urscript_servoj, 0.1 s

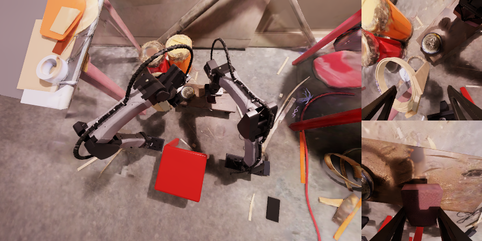R joints 35 135 120 -73 0 25, 383 -41 67, 3 3 -100, 18 -98 -2, 57. L joints -35 85 81 -67 -18 9, 296 167 213, 44 7 -89, -57 -74 -34, 93. Camera 67 19 730, 17 14 -98, 21 -97 -11
servoj([0.6156, 2.3563, 2.0936, -1.2702, -0.0001, 0.4349]) # right
rq_move(100) # right
servoj([-0.6117, 1.4875, 1.4197, -1.1622, -0.3208, 0.1568]) # left
rq_move(1) # left

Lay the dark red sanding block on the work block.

servoj([0.6176, 2.4457, 2.1593, -1.2955, 0.0011, 0.5565]) # right
rq_move(211) # right
